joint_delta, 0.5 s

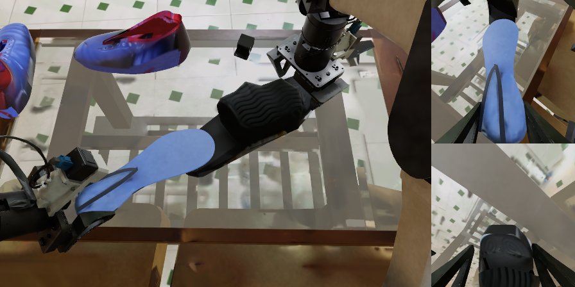R joints 9 128 101 -63 0 62, 421 -159 22, -1 0 -100, -80 -60 0, 92. L joints 19 59 25 -44 41 71, 190 179 57, 37 -57 -73, -83 -55 1, 65. Camera 68 -12 539, 41 2 -91, 2 -100 -1

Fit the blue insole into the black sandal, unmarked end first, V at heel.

R499499481516502494501 L500500500500500500460
